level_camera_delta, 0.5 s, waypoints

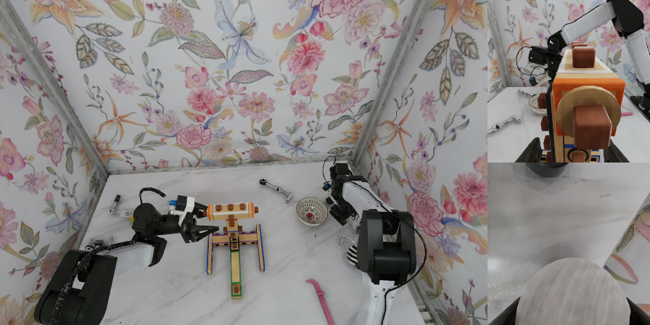R 377 804 512, 48 86 16, 74 -49 46, 80. L -99 643 393, 100 -5 6, 6 0 -100, 54. Camera 866, -2 72 70, 100 2 0

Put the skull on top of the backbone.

R501519495497501500459 L500500500500500500499
